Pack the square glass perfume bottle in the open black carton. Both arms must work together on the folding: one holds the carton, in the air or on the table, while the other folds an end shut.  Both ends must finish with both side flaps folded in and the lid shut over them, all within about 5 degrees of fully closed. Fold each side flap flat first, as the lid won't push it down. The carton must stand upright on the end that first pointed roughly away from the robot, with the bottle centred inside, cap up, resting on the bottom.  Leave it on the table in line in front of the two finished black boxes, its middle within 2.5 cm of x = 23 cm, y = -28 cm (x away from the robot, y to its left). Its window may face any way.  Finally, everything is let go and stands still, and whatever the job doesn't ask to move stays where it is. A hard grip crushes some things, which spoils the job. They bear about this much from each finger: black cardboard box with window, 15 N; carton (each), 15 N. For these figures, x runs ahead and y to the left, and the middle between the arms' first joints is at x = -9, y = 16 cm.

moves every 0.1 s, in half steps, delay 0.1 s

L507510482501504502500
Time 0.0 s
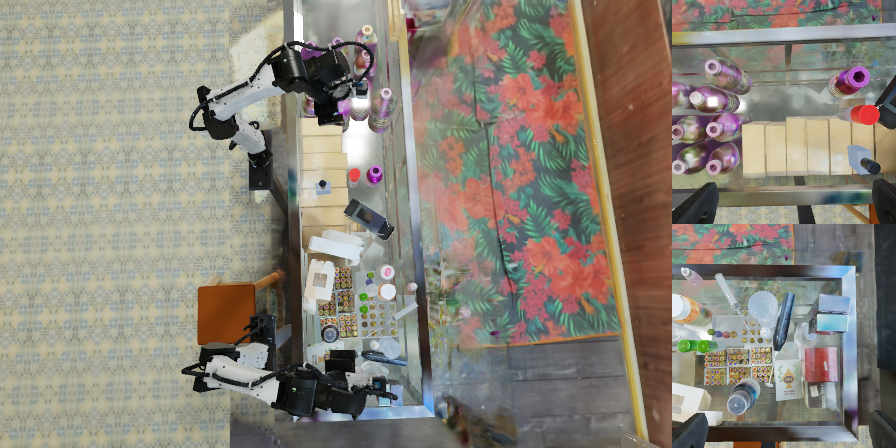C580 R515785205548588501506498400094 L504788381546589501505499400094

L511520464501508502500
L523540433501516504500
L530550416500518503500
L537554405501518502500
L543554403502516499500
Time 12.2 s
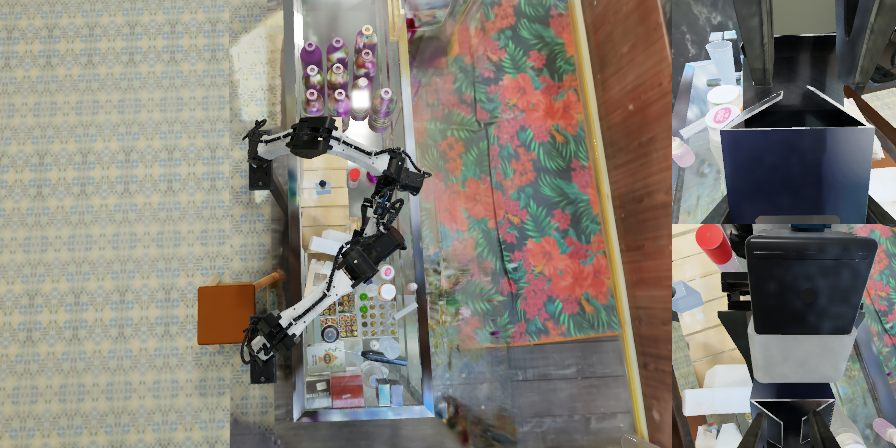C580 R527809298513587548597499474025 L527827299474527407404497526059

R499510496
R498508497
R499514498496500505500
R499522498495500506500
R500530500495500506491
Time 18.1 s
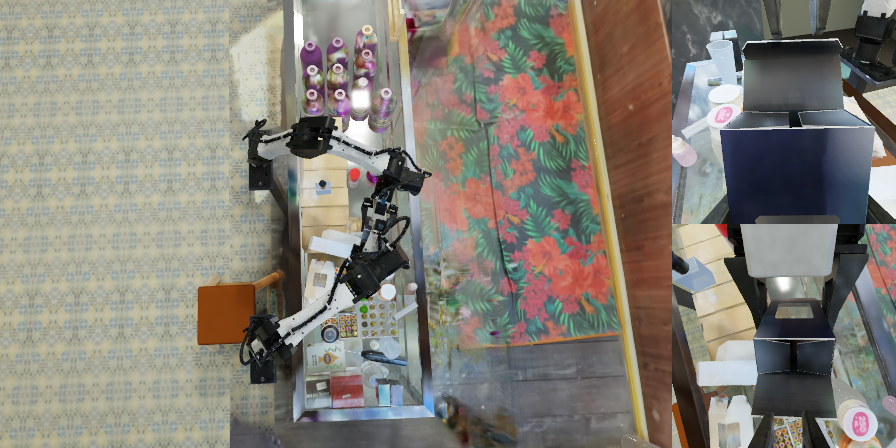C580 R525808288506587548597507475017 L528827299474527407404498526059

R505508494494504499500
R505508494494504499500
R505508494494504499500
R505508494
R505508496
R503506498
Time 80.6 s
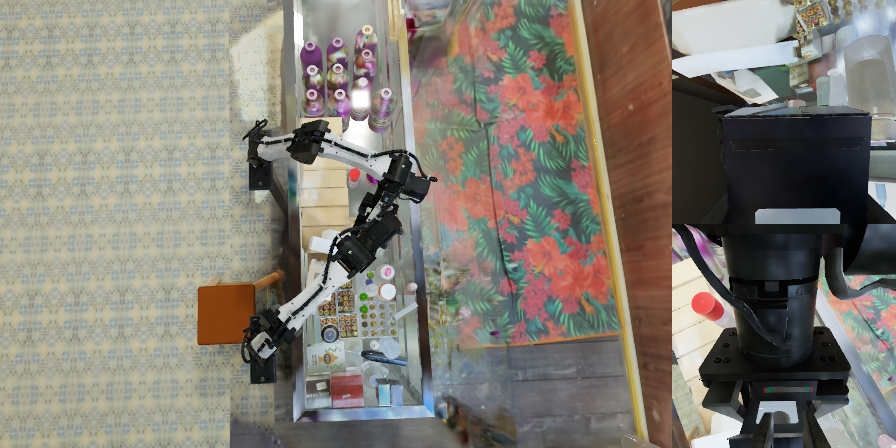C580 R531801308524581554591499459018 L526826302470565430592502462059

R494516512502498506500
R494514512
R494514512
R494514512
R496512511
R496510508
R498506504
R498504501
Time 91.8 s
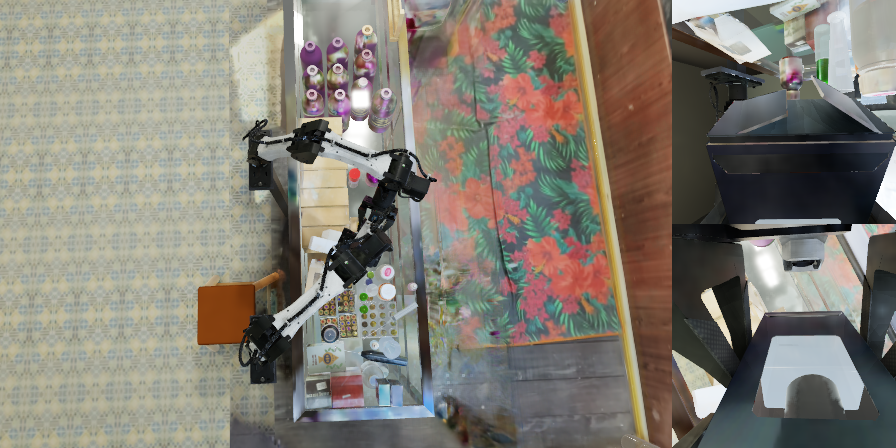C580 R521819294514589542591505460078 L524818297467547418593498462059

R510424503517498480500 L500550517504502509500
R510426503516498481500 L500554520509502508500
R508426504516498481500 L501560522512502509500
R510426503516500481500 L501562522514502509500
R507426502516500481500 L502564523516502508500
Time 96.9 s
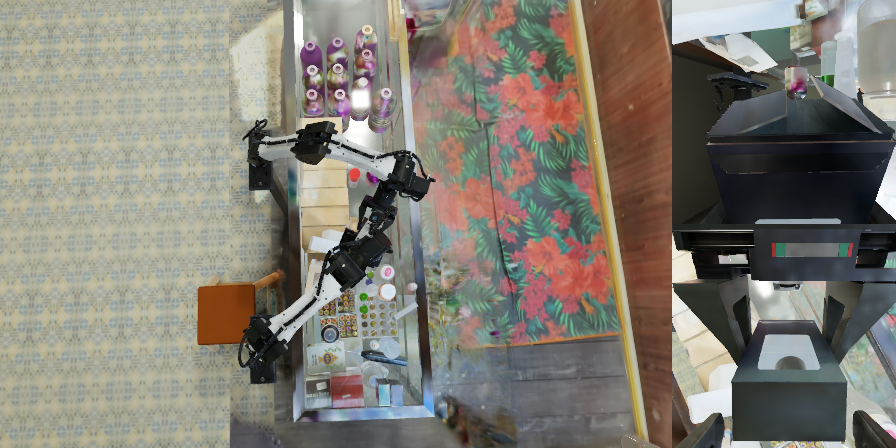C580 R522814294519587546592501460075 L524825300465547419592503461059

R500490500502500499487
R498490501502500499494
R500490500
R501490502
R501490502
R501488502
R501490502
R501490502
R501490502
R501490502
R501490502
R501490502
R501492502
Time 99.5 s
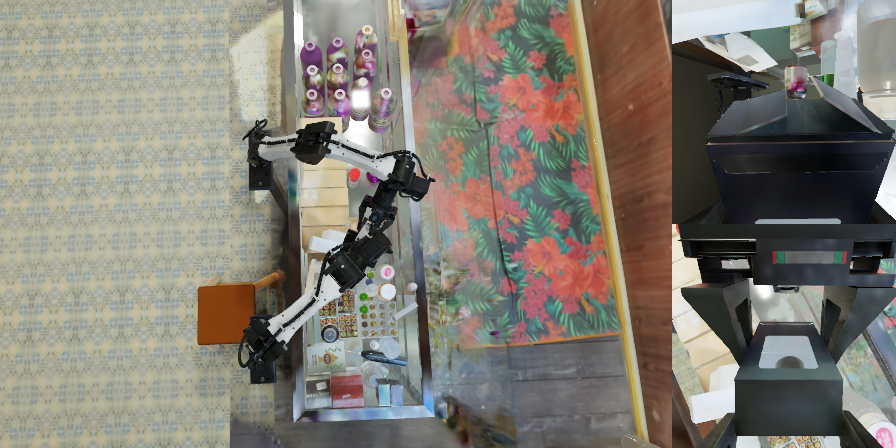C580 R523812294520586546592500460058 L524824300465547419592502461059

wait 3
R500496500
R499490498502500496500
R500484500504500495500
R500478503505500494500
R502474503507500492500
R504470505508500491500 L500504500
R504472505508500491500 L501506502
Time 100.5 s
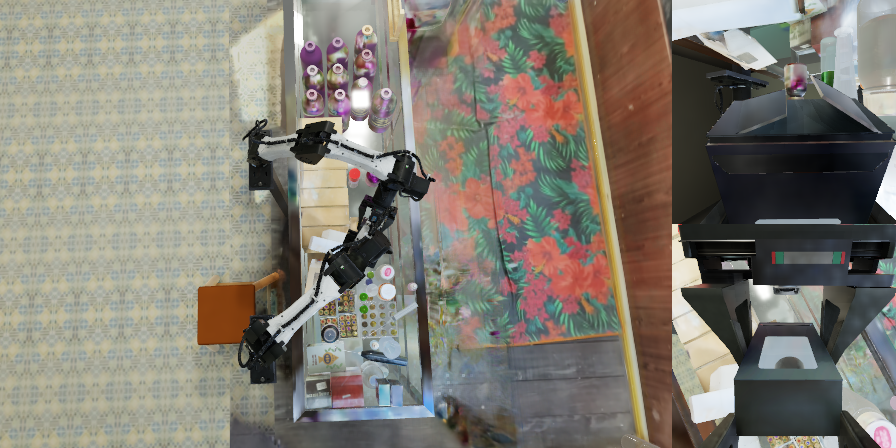C580 R522812294520586547592500460057 L524823299465546419592502461059

R505474506508500491500 L501508502
R505476506507500492500 L501508502
R505476506507500492500 L501508502
R505476506507500492500 L501508502
R505476506507500492500 L501508502
R505476506507500492500 L501508502
R505478506507500492500 L500510503
R505480506508500494500 L500510503
R505482506508500494500 L500512503
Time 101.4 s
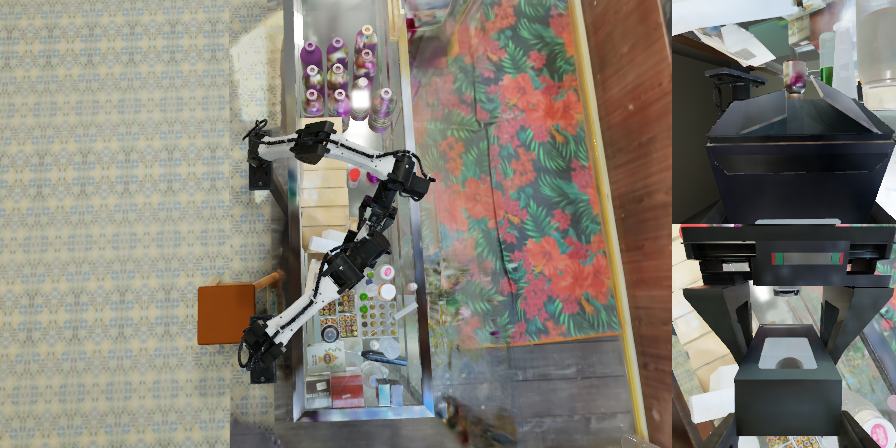C580 R522811294521586547592499460057 L524823299465545418592501461059

R505486506506500495500 L501514504
R505488506506498495500 L499514506
R505490506505498496500 L499516506
R505494506 L501514504
R503496508 L499514506
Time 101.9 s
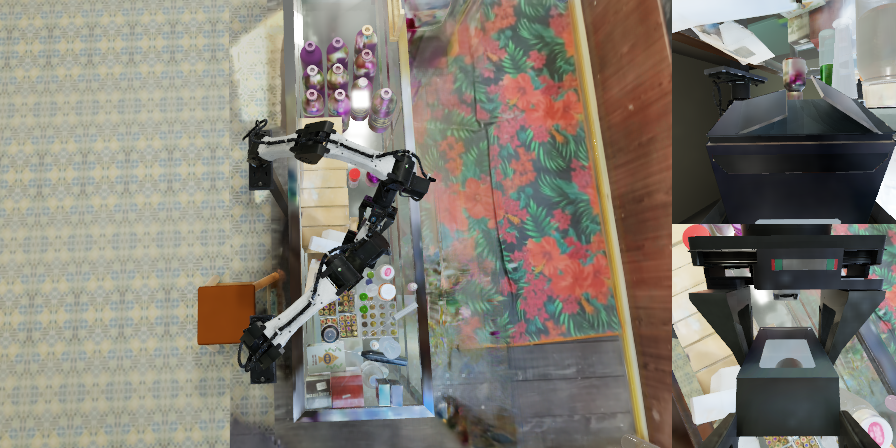C580 R522809294522585548591499459057 L524822299465545418592500461059

R503496508 L500514503
R503496508 L500512503
R503496508 L500512503
R505496506 L500512503
R505496506 L500512503
R505496506 L500512503
R502496506 L500510503
R502496506 L500510503
R502496506 L498510501
R502498503 L498508501
R502498503 L498508501
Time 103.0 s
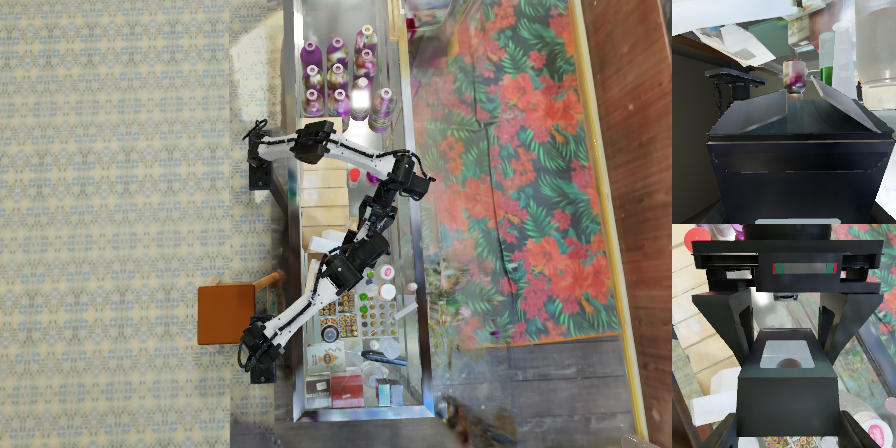C580 R522809294522584549592499460057 L524823299465545418592501461059

R502498503 L500506500
R502498503 L500506500
L500504500
hold
hold
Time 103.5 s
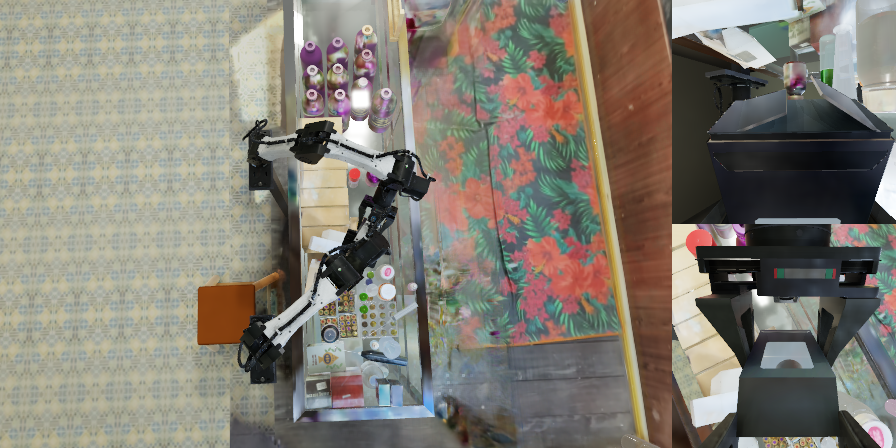C580 R523809295523584549592499460057 L524823299465546418592501461059

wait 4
R502494503503500498500
R504488505505500496500
R506484511508500494500
R507480512510498493500
R509476518512498493500
R511474522514498492500
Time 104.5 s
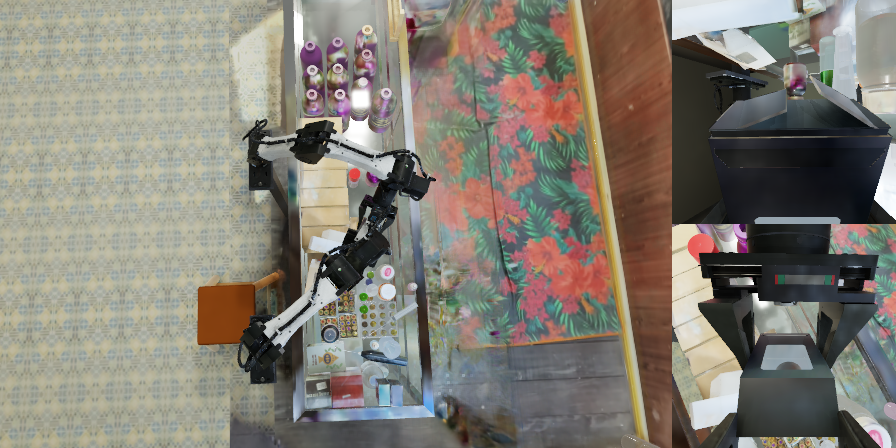C580 R523808295523583550592498461057 L524823300465546419592501461059

R512474526516498491500
R514474529518496491500
R512478523515498494500
R509482518512500496500 L496500495
R505486514509500498500 L496498495
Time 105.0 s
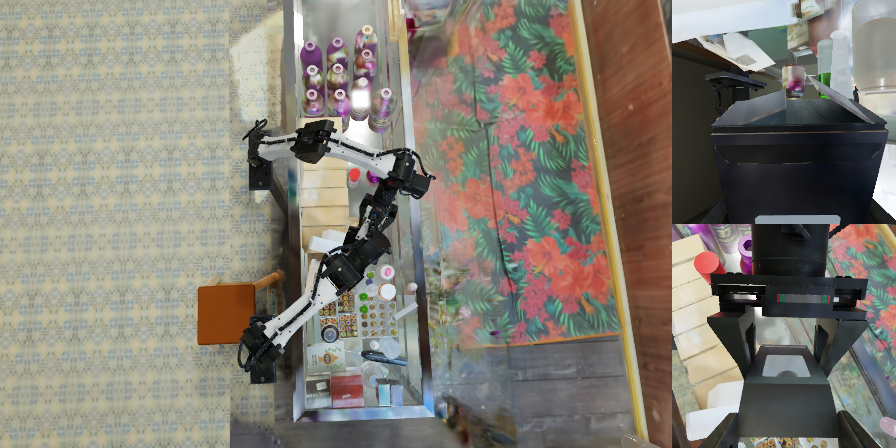C580 R524806298525580555593497463057 L525824301466547419593501462059

R506488511507502500500 L498498494
R504490509507502500500 L497498492
R505492506506504501500 L496496495
R504494505 L496496495
R502496503 L498496497
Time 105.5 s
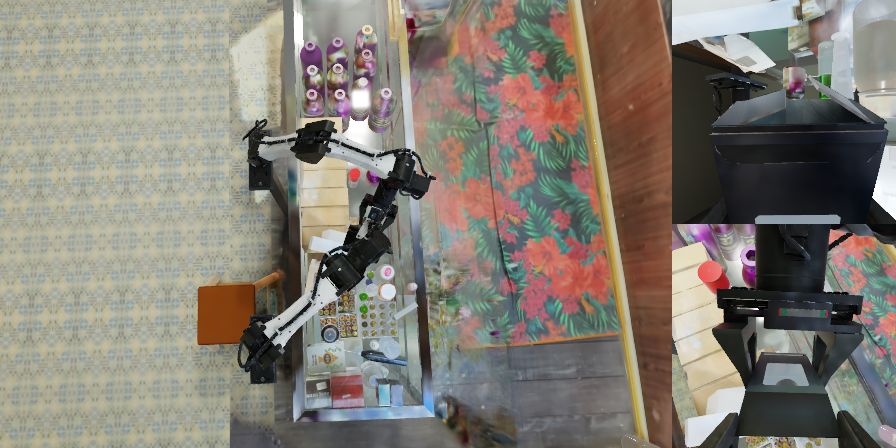C580 R525805299525578557593496464057 L525824300466547419592502462059

L498496497
L498496497
L498496497
L499496498
L499496498
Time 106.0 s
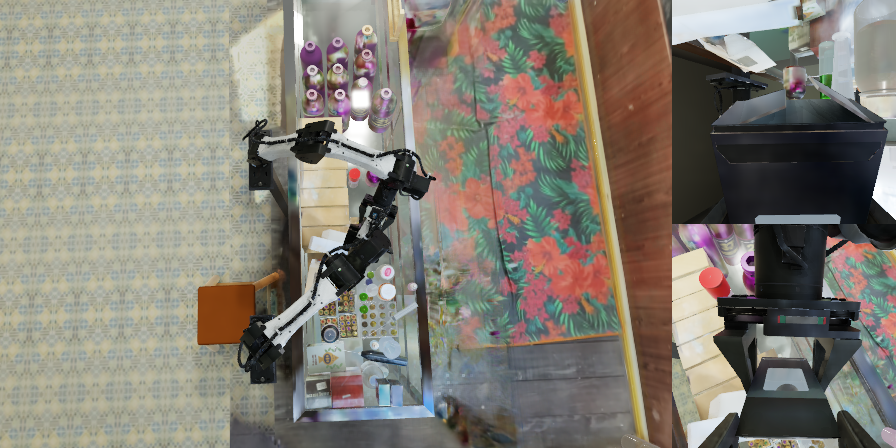C580 R525805299525577558593498463057 L525824300465547419592502462059

hold
R499502496
R499502496
R499502496
R499502496
R499502496
R499502496
R499502496497500500512
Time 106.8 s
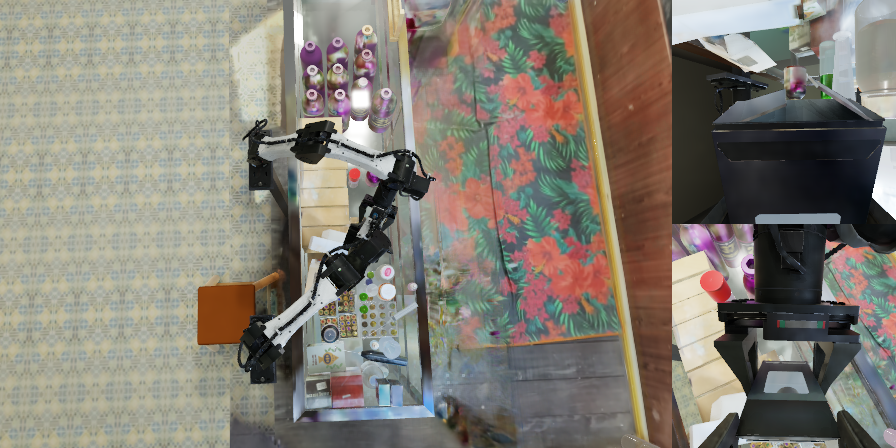C580 R525804300525577559593498462057 L525824300465547419592502461059

R499502496497500500512
R497508492496500501508 L503496500
R487538482487500510500 L507486502
R486558481482500516500 L507484502495496496500
R486562481482500516500 L507484502495498496500
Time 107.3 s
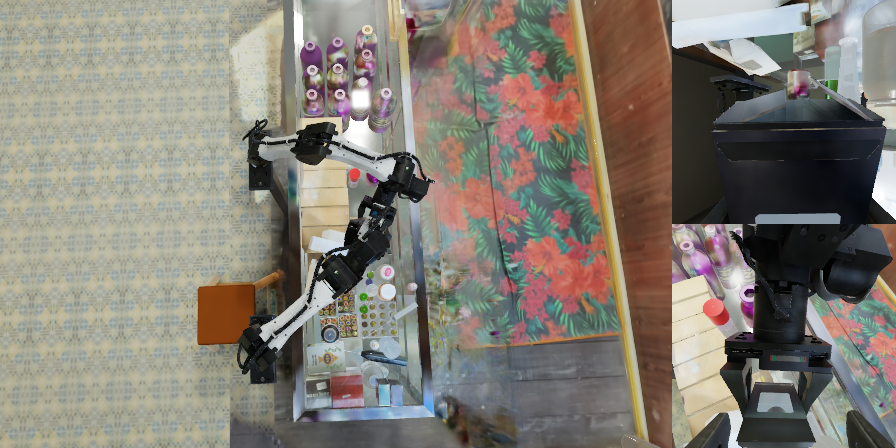C580 R527797302531570564592494462068 L524826300463548420592504460059

R483564478479500518500 L506484501
R483566473477502519500 L504484499
R484558475479502515500 L504484499
R487552475481502514500 L504484499
R487552475481502514500 L504484499
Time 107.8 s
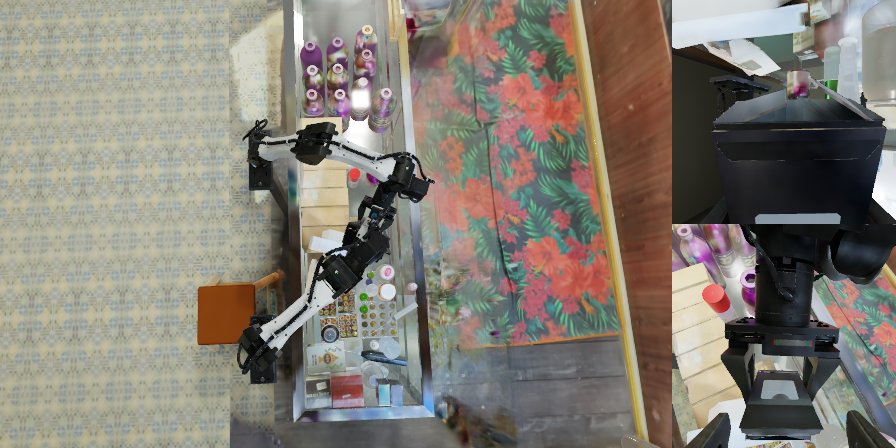C580 R525800300529574560592495462068 L524826299464548420592504460059

R487546480482502513500 L504486499
R490542483486500511500 L503486500
R491538484487500510500 L503488500
R490536487487500510500 L500492500
R492534489488500511500 L498494501
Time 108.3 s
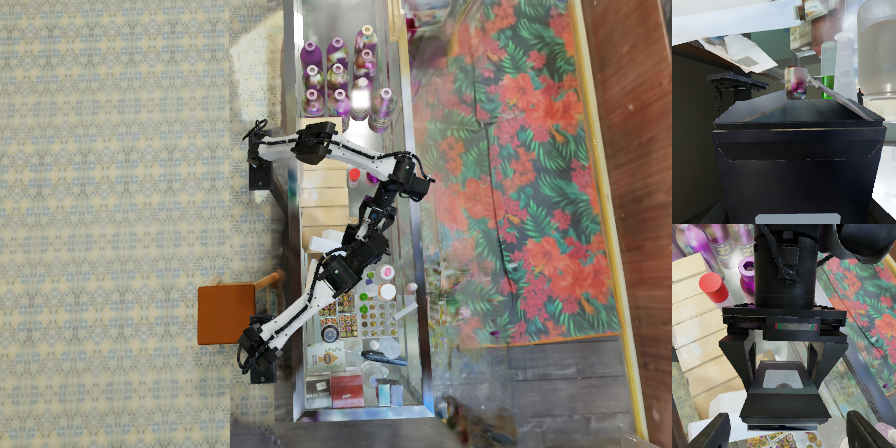C580 R525802298528577558592496461068 L525825299464547419592502461059

R492534489490500510500 L496496501
R494530492492500509500 L496496501
R496526495492500506500 L496496501
R498518497495500504500 L497498502
R500510497 L497498502
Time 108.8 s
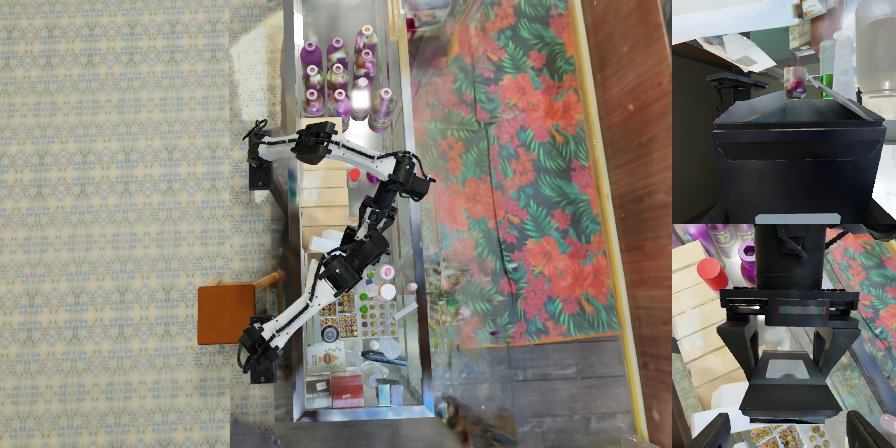C580 R524805297525580554592498461068 L525825299465547419592502461059

L497498500
L498498501
L498498501
hold
hold
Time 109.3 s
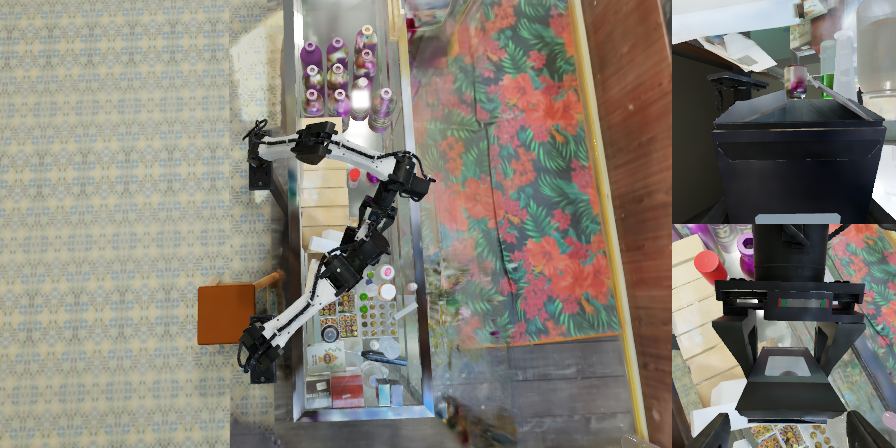C580 R523806297524581554592498461068 L525825299464547419592502461059

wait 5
R501498502500500500495
R501498502500500500495
R501498502500500500495
R501498502500500500495
R501498502500500500495
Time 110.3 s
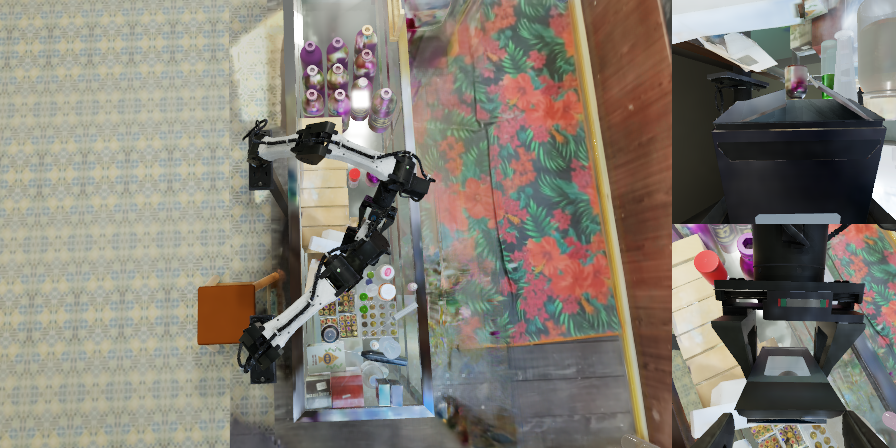C580 R523806297524581554592498461062 L524825299464546419592502461059

hold
hold
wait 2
R501496502502500499495
R501496502502500499495
R500494500
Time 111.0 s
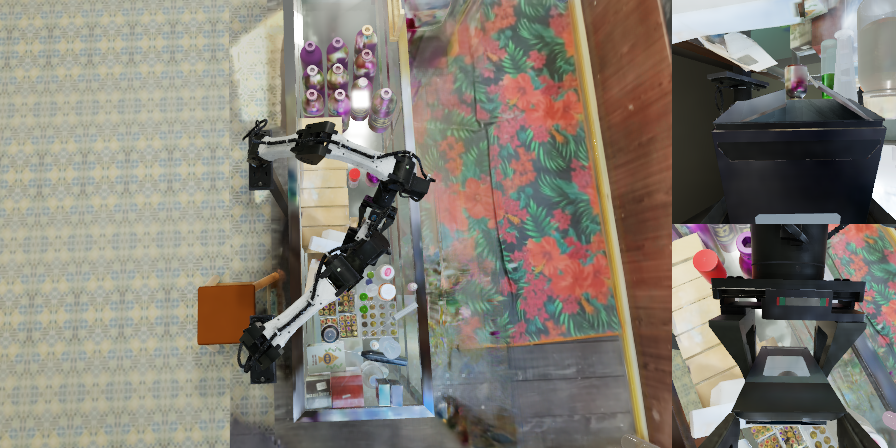C580 R524807297524581553592498461056 L524825299464546419592502461059

R498494501
R498494501
R500494503
R500494503502500499495
R498496501502500499495
R500494500502500499495
R500496500502500499509
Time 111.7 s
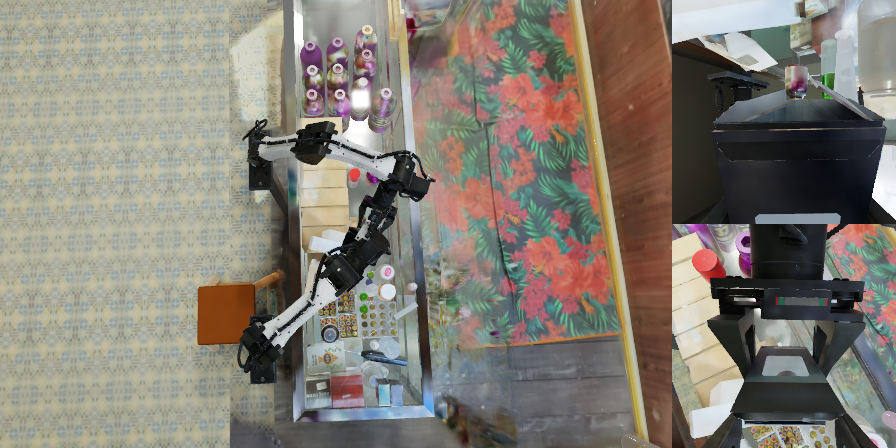C580 R524807297525581553592498461054 L524825299464546419592502461059

R500496500
R498498497500500500500
R495500494497500502500
R494504489495502504500
R492508486492502503500
R491510484491502504500
R490514480489502506500
R488518477488504507500
R488522477486504508500
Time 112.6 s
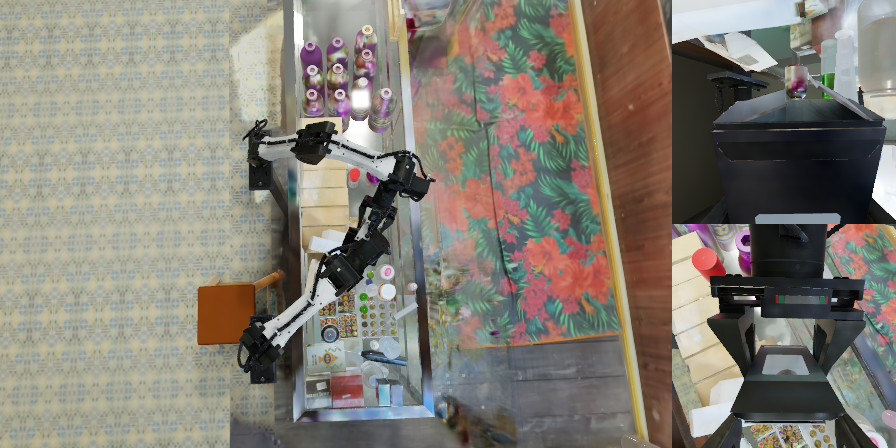C580 R524807296524581553592498461054 L524825299464547419592502461059

R489520478486504508500
R490518480488504507500
R491516482489504506500
R494514485492502506500
R494514485492502506500
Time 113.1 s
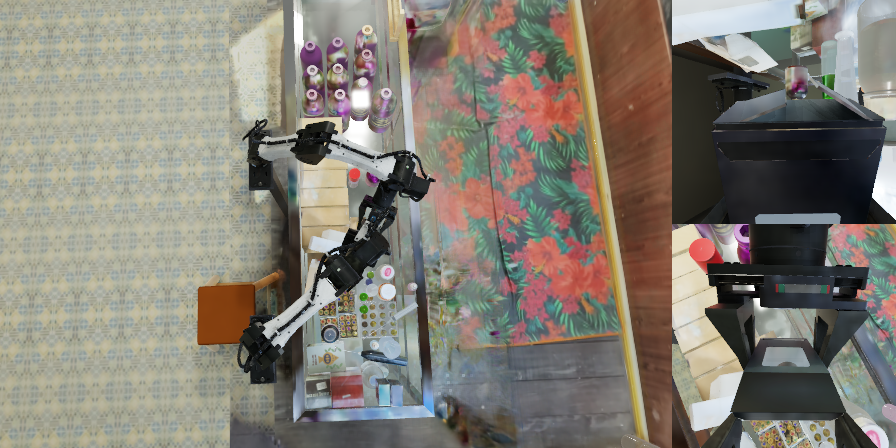C580 R523807295524583551592498461054 L524825300464547419592502461059

R494514485492502506500
R492512489492502506500
R494510492495502504500
R496508495
R499504498
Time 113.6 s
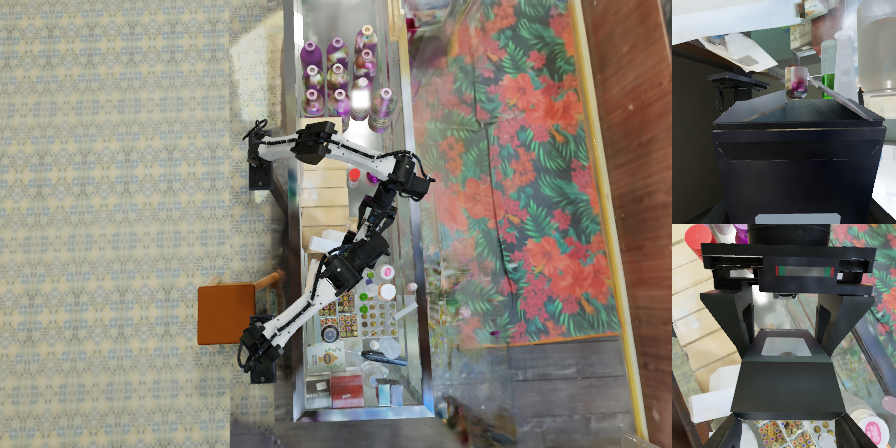C580 R522809294523585548592498461054 L524824300464547419592502461059

R499504498
R499504498
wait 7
R499504498
R499504498
R499506498498502501500
R499506498
hold
hold
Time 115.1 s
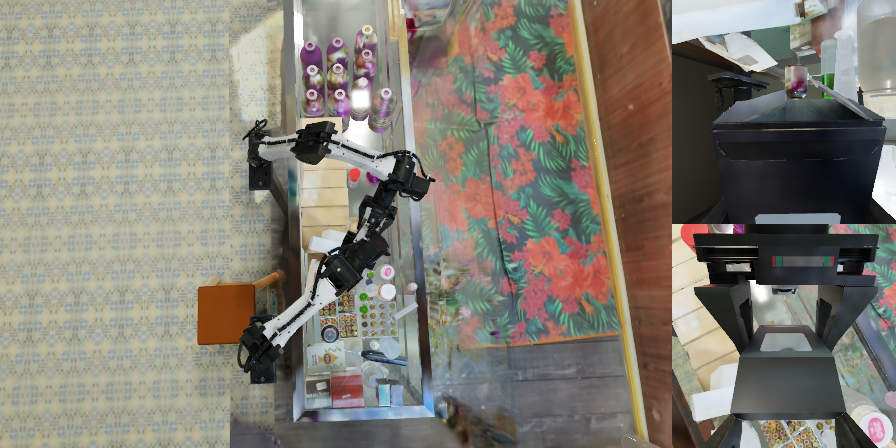C580 R522810293522586547591499459055 L524824300464547419592502461059

hold
hold
hold
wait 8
R501496502500498500516
R501496502500498500516
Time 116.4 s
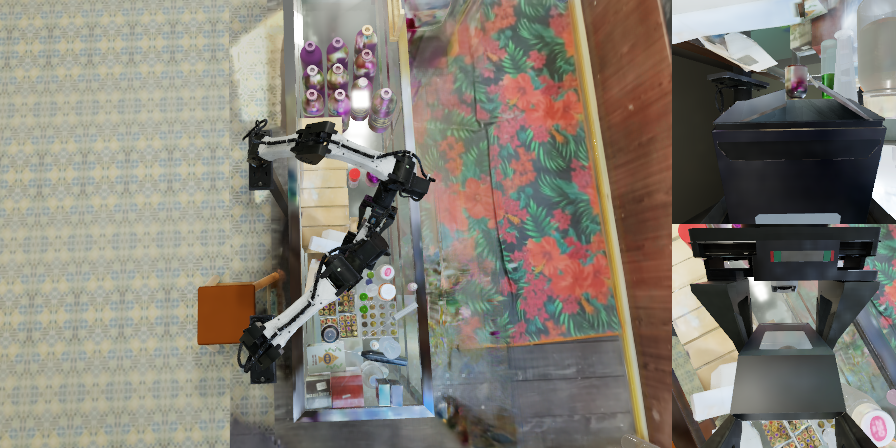C580 R522810293522586546591499458058 L524824300464547419592502461059

R501496502500498500509
R501496502
hold
hold
R500484500497500500500
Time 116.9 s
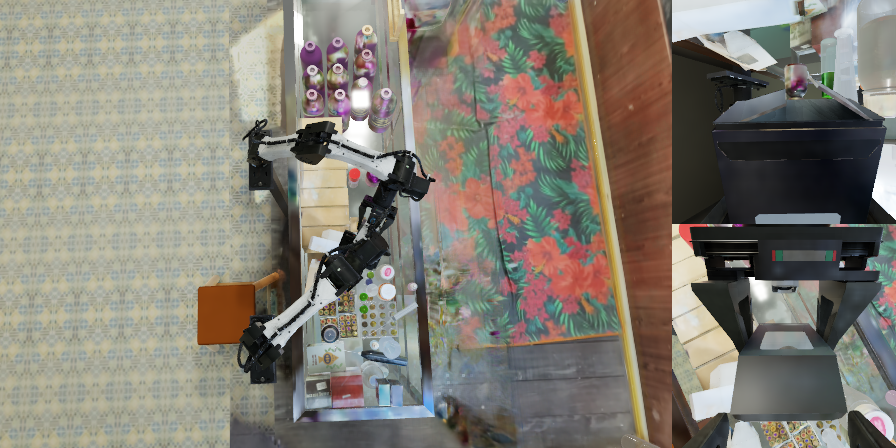C580 R522810293522586546591498459069 L524824299465546419592502461059

R498472501
R501466504494502499500
R502470506493504500500
R502482509491502502500
R500490510491504504500
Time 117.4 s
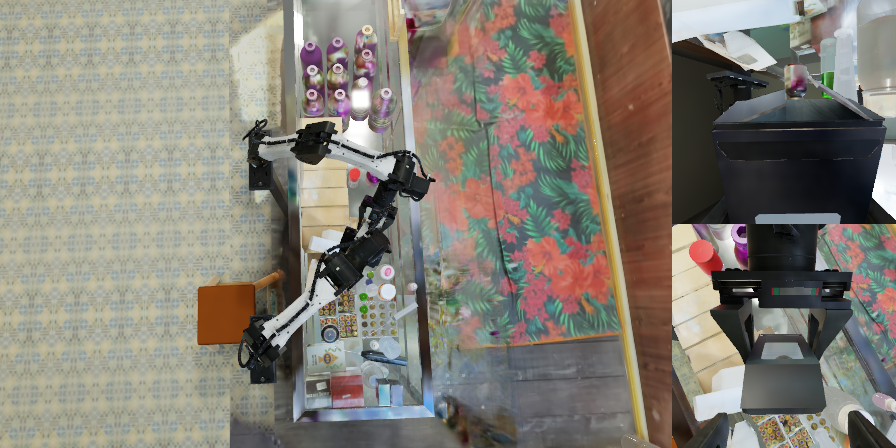C580 R523802295525585547591496459069 L524824299465546419592502461059

R498502504491504504500
R497508500494504505500
R495512496494504505500
R498510497495504504500
R499508498497504502500
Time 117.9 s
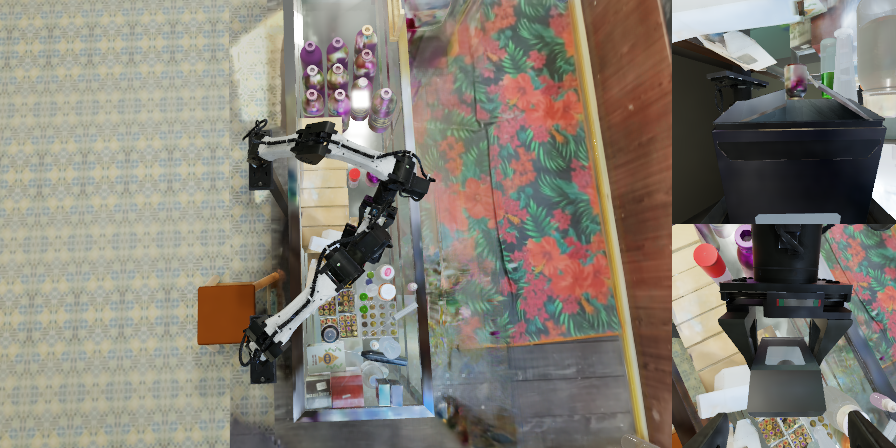C580 R523800296524586546592496460069 L524824299465546419592502461059

R500508500
R500506500
R500506500
R500504500
hold
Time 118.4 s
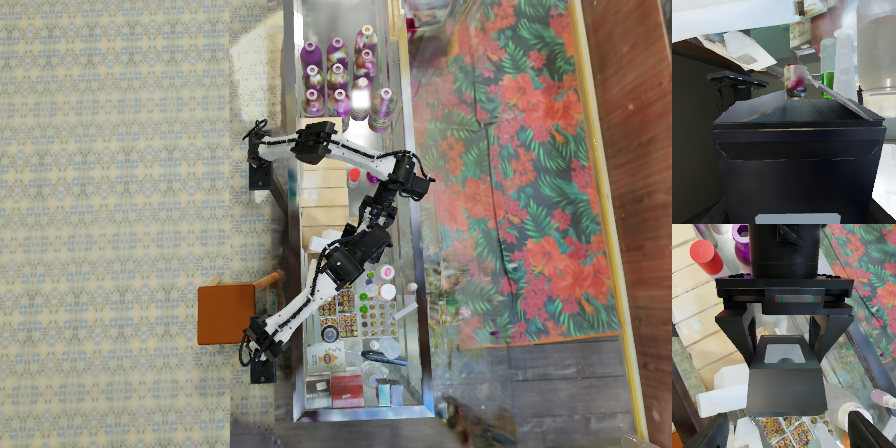C580 R523801296524587544591496459069 L524824299465546419592502461059

hold
hold
R500500500500500500461
R500500500500500500461
R500500500500500500480
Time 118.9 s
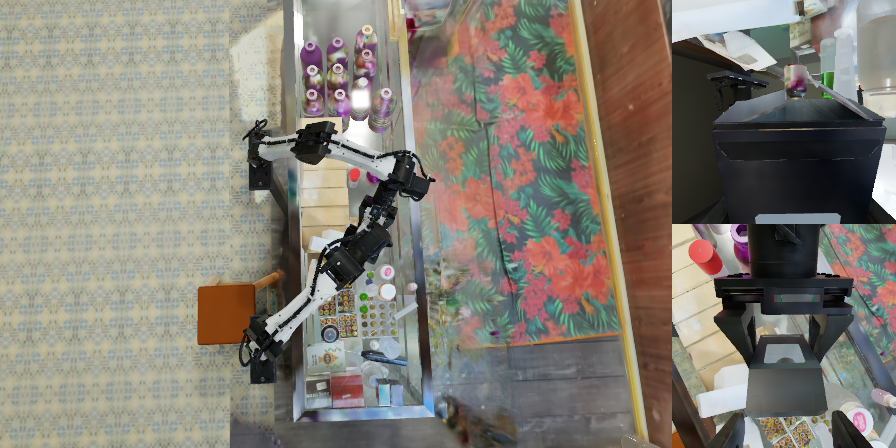C580 R523801296524587544591496458041 L524824299465546419592502461059

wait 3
R501510504500500503500
R502520506496500505500
R503528508496498508500
R504530509496498508500
R503522508496498505500
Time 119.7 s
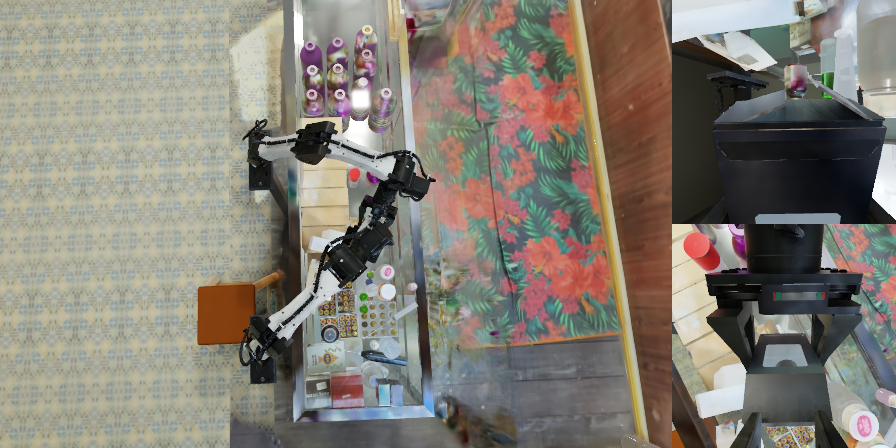C580 R524805297521588542591498458031 L524824299465546419592502461059

R502514506
R501506504
R501508504501498502500
R501514504501498504500
R500514507
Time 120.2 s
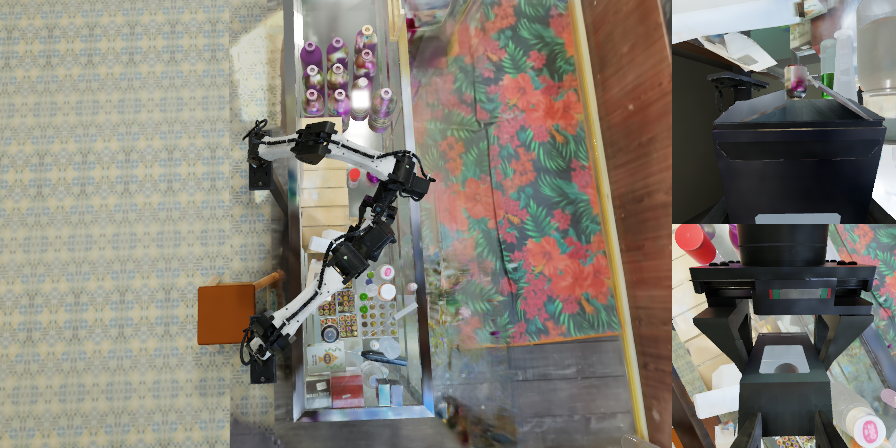C580 R524808297520589540591499459031 L524824300465547419592502461059

R500518507499498506500
R500520507
R500512507
R499506506
R499504506
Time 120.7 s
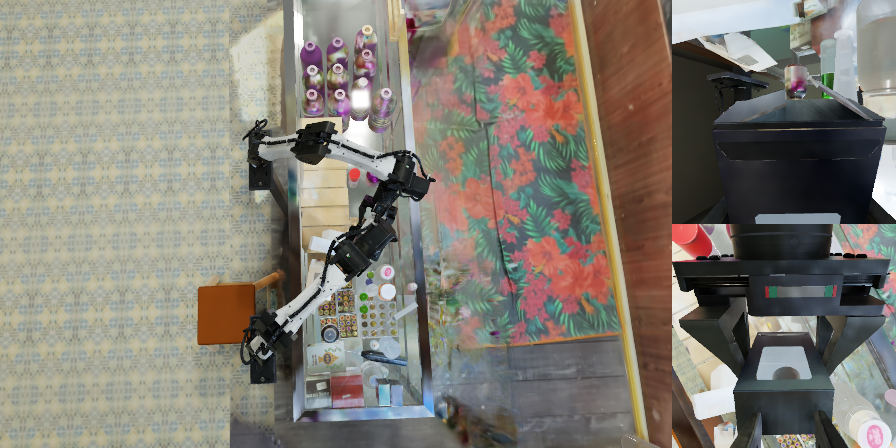C580 R524810297518590539591500459031 L524824300465547419592502461059

R499504506
R499504506
R499504506
R499504506
R498504504
R498502504
R498502504
hold
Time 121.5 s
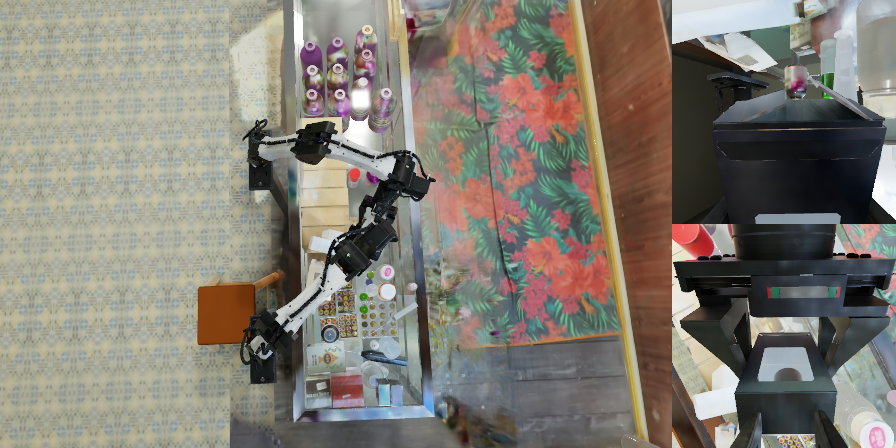C580 R524810298517590539591500459031 L524824300465547419592502461059

hold
hold
hold
hold
hold
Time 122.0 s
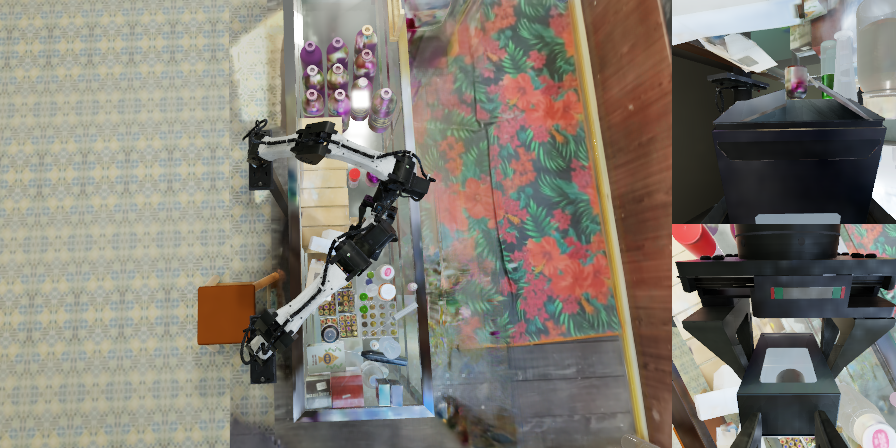C580 R524811298517590540591501459031 L524825300465547419592502461059

hold
R503498500500500500540
R503498500500500500540
R502498499500500500530
R502498499500500500510
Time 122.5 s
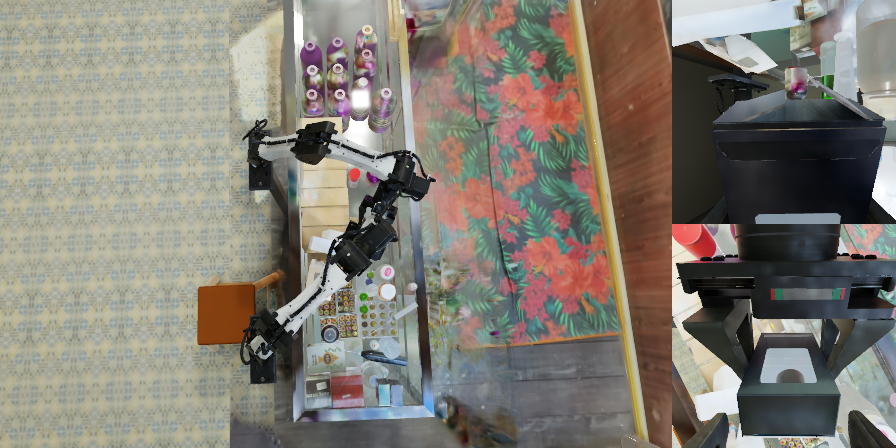C580 R524811298517590540591501459072 L525825300465547419592502461059

R502498499500500500505
hold
hold
hold
R500508503
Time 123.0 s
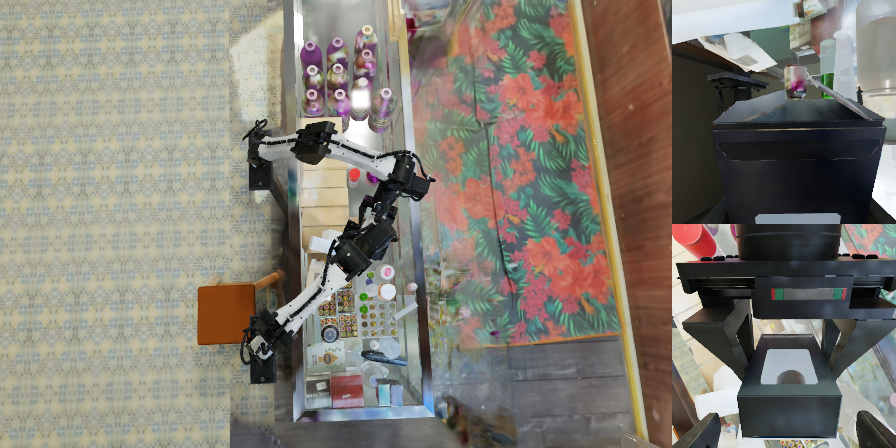C580 R524811298517590540591501459079 L525824300465547419592502461059

R501516504
R502520506
R502522503
R501522504
R501524504
R501526504
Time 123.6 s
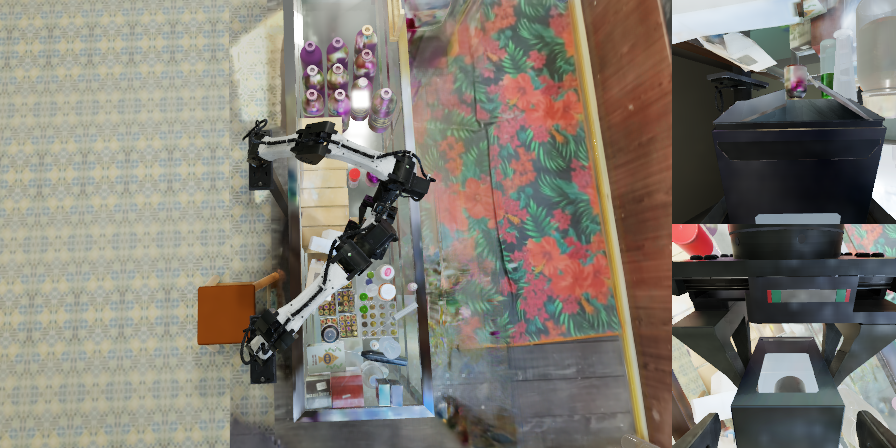C580 R525813299517590540591501459079 L525824300465547419592502461059

R502524506
R502516506498500501491
R499512506498500501491
R498510504498500501495
R497504502
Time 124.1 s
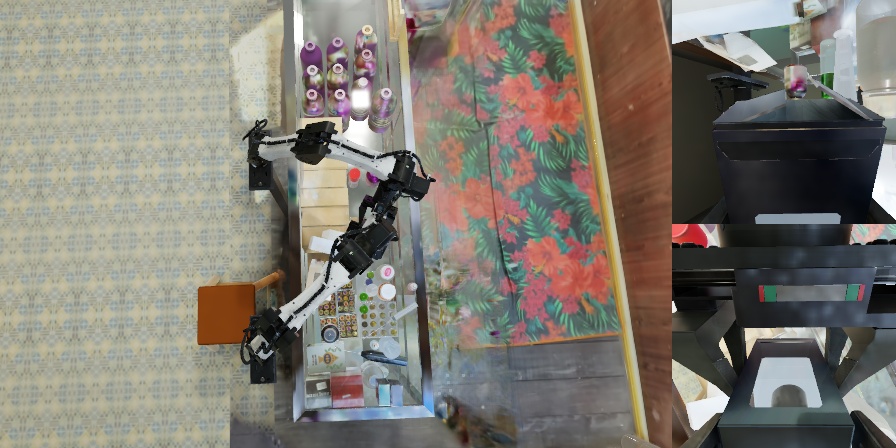C580 R525816299516590540591502459071 L525824300465547419592502461059

R497502502
R497502502
hold
hold
hold
hold
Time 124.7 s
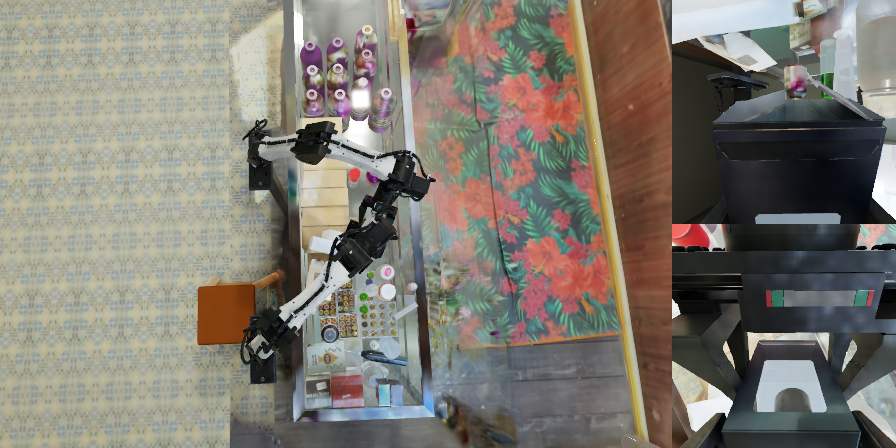C580 R525816300516590540592501460071 L525824300465547419592502461059

hold
hold
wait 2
R502498499500502500495
R502498499500502500495
R502498499500502500495
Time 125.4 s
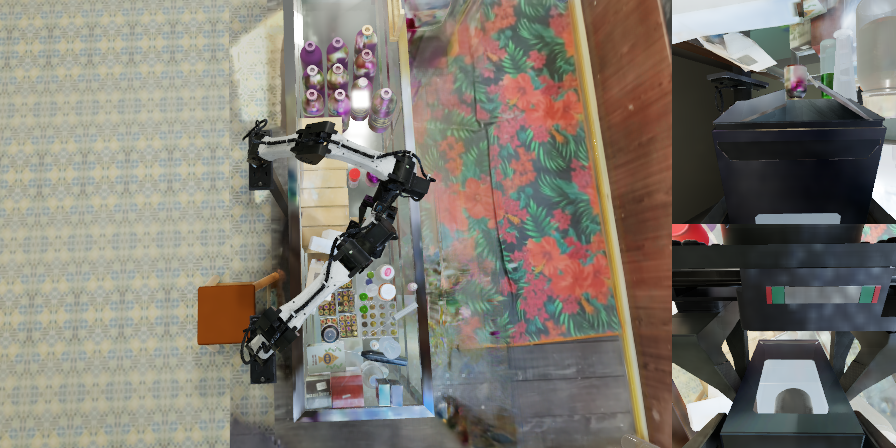C580 R525817300516590540591502460068 L525824300465547419592502461059

R502498499500500500495
R502498499500500500495
R502498499500500500495
R502498499500500500495
hold
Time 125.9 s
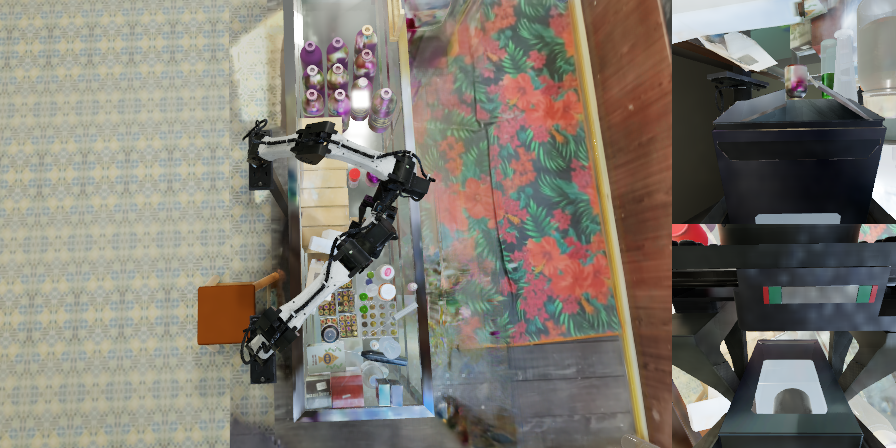C580 R525817299516590540591502459060 L524824300464547419592502461059

hold
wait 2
R500498500500500500495
R498498501500500500495
R498498501500500500495
R500498500500500500508
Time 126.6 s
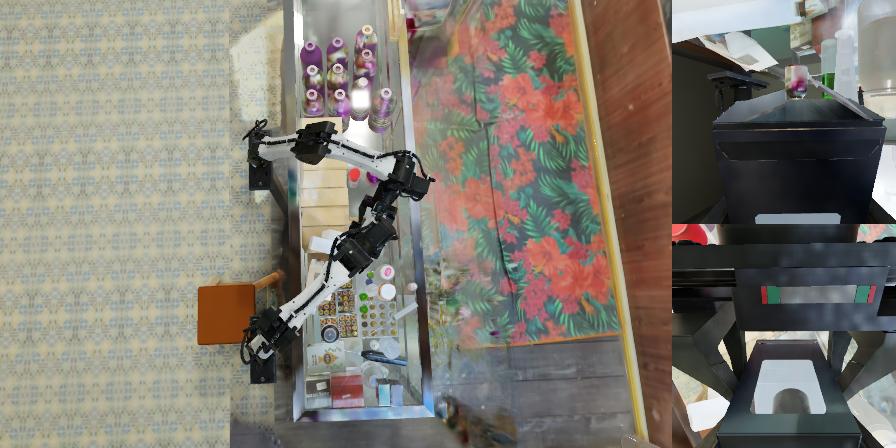C580 R525817299516590539591502459059 L524824300464547419592502461059

hold
hold
hold
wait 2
L500500500502498499533
L500500500502498499533
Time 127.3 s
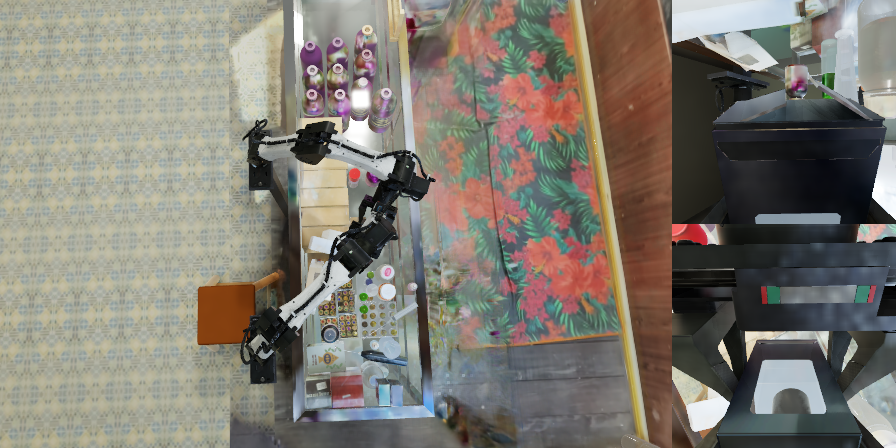C580 R525817299516590539591502459059 L524824300464546419592502461066

L500500500502500499518
hold
L497500502
L497500502
L497500502
L497500502
R492492479500506500500
R485482459500514503500
R470470425498526504500 L500488510500498497500
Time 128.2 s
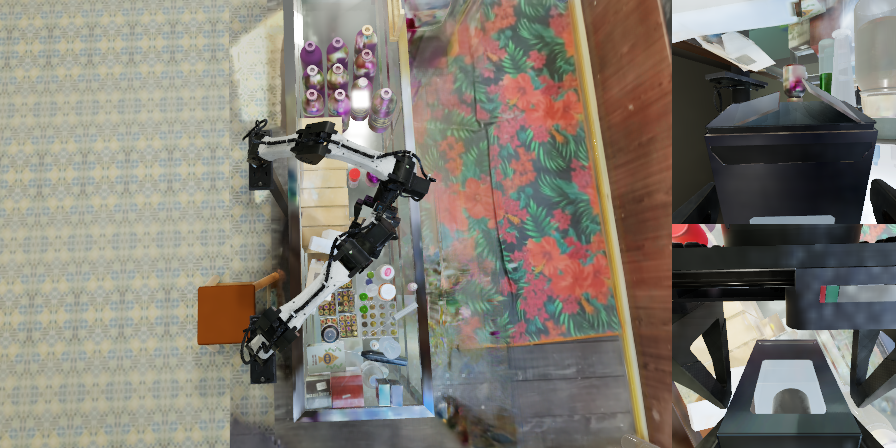C580 R524817299516591539591502459059 L525824299465546419592501461091

R458450397496534505500 L505478516499496496500
R459436371497540502500 L508464524498492491500
R466436361496544501500 L512456533499490488500
R476460341492548503500 L512458533499490488500
R483484326488550507500 L511466529498492491500
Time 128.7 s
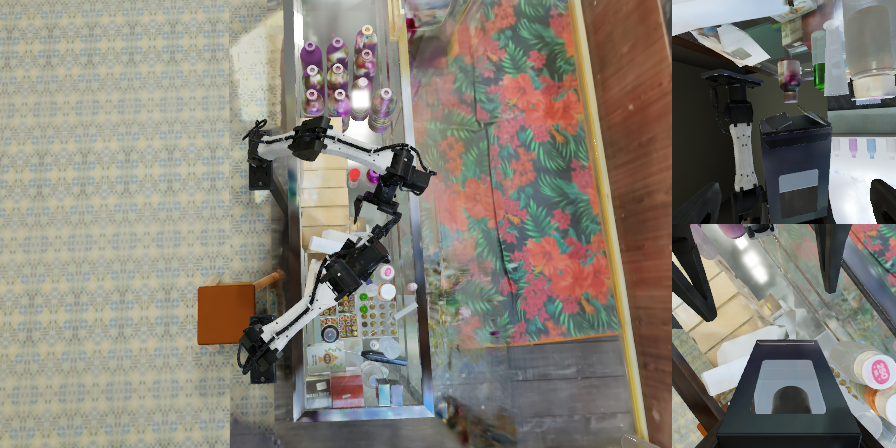C580 R519809282519591536581506442059 L526819302470547417593496464091

R489500314487550510500 L509486518499494496500
R491502310487548510500 L506498511
R489500314489546508500 L502502506
R485498319489542508500 L502502506
R482500321489540508500 L502502506
